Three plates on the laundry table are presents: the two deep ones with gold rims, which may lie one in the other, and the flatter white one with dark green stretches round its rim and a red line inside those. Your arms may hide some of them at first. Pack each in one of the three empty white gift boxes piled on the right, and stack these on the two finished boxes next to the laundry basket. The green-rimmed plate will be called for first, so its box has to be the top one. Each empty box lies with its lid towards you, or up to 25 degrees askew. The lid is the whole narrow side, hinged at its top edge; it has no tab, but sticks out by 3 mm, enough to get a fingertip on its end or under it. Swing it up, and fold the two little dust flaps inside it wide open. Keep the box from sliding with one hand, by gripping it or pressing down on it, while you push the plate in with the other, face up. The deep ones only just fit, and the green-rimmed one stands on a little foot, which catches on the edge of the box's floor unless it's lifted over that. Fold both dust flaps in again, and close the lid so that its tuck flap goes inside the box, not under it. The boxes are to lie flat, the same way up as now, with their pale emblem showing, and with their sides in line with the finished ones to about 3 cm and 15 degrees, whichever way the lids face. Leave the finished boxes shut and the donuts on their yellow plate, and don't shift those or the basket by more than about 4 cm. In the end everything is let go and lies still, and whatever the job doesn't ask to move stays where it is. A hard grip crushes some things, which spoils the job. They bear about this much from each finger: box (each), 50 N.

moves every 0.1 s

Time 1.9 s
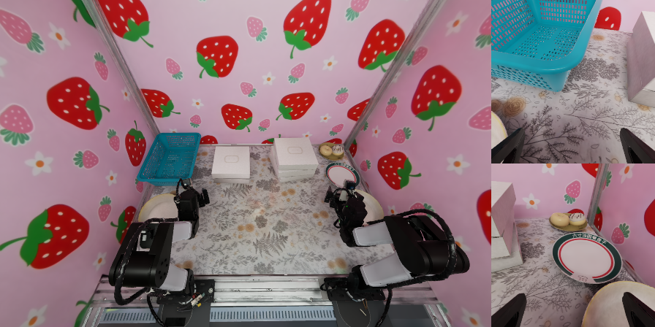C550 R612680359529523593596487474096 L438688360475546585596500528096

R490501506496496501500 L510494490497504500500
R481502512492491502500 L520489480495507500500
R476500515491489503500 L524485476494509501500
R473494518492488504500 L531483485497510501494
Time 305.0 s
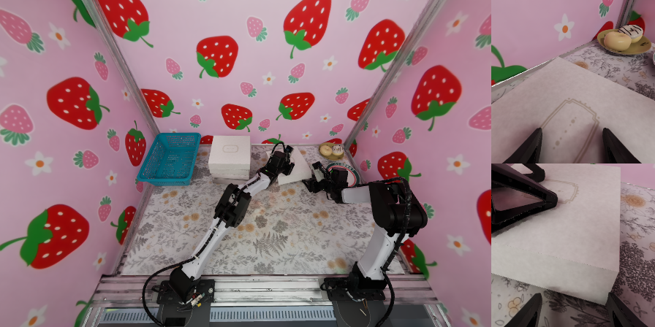C550 R584698386460556573587500548065 L561690412558540571577500437061

R505487488 L498509499
R506486490 L498509498
R509486492501500500530 L498509498
R512487494502500500530 L499509498
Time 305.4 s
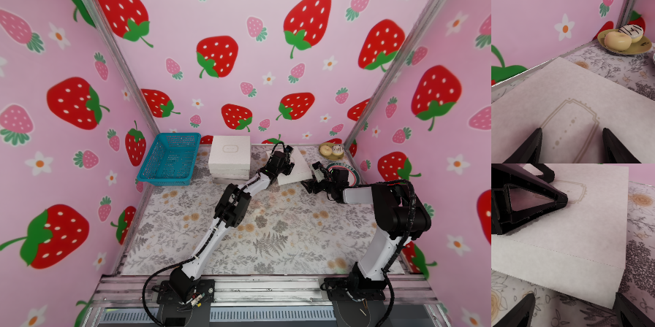C550 R582696383456557570586503552086 L561690412558540571577500437061

R519487498503502498516 L499509498
R526487502504506497500 L499509498
R525487502504506496500 L499509498
R525487503504507496500 L499509498
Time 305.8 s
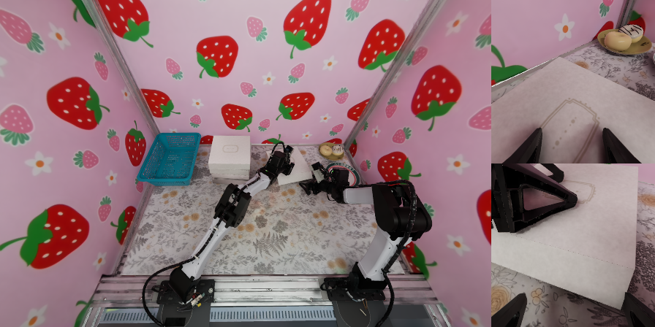C550 R581696382453556568584505554095 L561690412558540571577500437061

R525488503504507496500 L499509498
R525488504504507496500 L498509498
R525488504504507496500 L499509498
R522489504504507496500 L499509498
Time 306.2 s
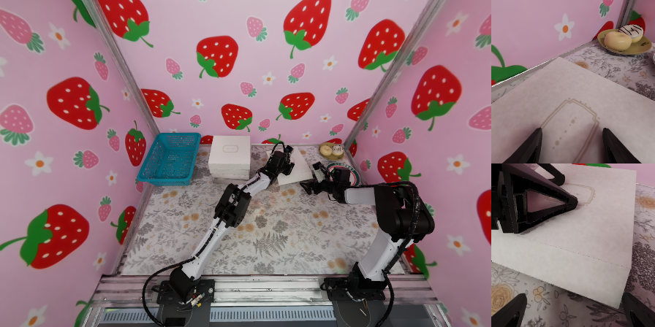C550 R582694382453556569584504554095 L561690412558540571577500437061

R520493505504507496500 L499509498
R516499505502506497500 L499509498
R512502504501505497500 L499509498
R508500505502504498500 L499509498
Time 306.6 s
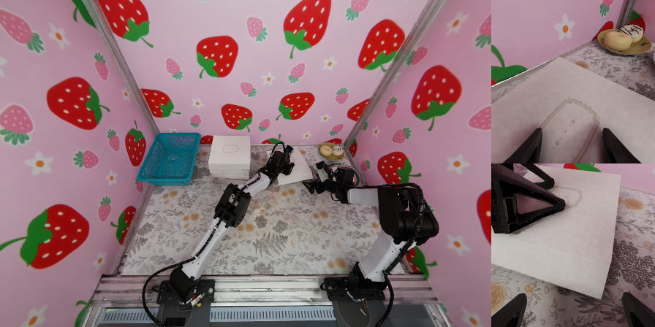C550 R586693382457555571586501551095 L561690412558540571577500437061

R505500504501503498500 L499509498
R503500503 L499509498
L499509498
L499509498
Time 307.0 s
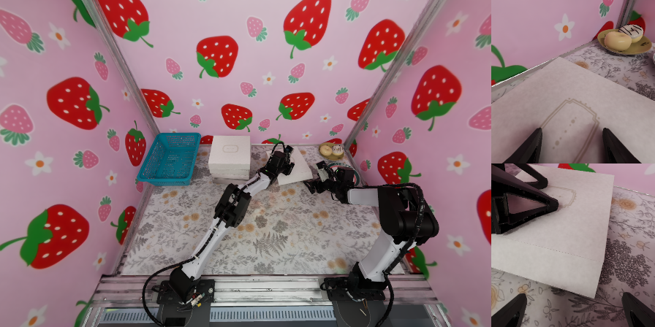C550 R587693383459556573587499549095 L561690412558540571577500437061

L499509498
L499509498
R502500486501503501491 L499509498
R504500471501507501491 L499509498
R505500468501508501495 L498509498
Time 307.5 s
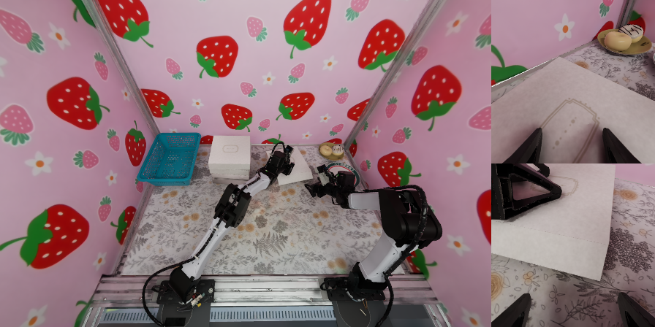C550 R588695376462557573589500547086 L561690412558540571577500437061

R499494485508500501485 L499509498
R492492504515491500491 L499509498
R487499508517484499482 L499509498
R484508505516480499483 L499509498
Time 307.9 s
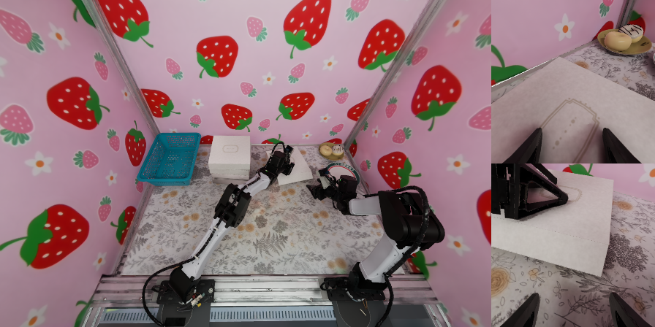C550 R587694376458548577586494550065 L561690412558540571577500437061

R486508501522473481487 L499509498
R489502499530468464500 L499509498
R491496499537465450500 L499509498
R493498498540464443500 L499508498
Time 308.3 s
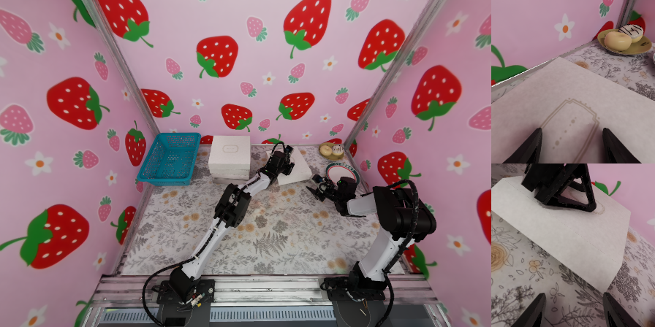C550 R585695377452543577561453564057 L561690412558540571577500437061

R495502497540464439500 L499509498
R495504496540464437500 L499509498
R493503496534469455500 L499509498
R491501496527474473500 L499509498
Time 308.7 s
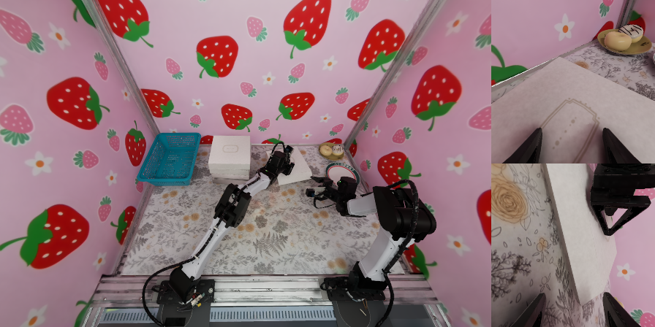C550 R585694377450540577505413549057 L561690412558540571577500437061

R493505496518479487500 L499509498
R495510496512483493500 L499509498
R493510502506489496500 L499509498
R490507509503494498500 L498509498
